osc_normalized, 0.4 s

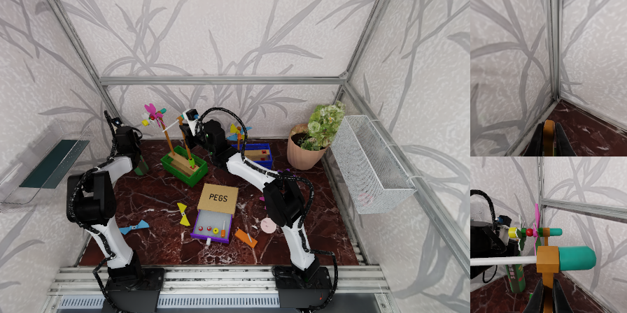R 469 144 348, 62 78 1, 78 -62 0, 8. L 542 456 233, 77 59 -23, 59 -80 -5, 10. Camera -134 -61 878, 65 0 -76, -1 -100 0

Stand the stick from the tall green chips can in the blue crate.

[0.005, 0.004, -0.198, -0.065, 0.065, -0.003, 1.00, 0.000, 0.000, 0.000, 0.000, 0.000, 0.000, 1.00]
